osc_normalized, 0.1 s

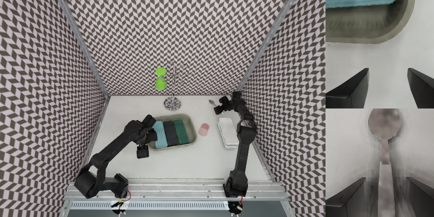R 598 -398 17, 55 28 -79, 46 -89 1, 41. L 221 191 142, 20 4 -98, -97 -15 -20, 40. Camera -124 69 877, 64 1 -77, 0 -100 -1

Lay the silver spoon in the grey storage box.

[0.000, 0.000, -0.007, 0.000, 0.000, 0.000, 0.04, 0.002, 0.015, 0.003, -0.002, 0.000, 0.005, 0.08]
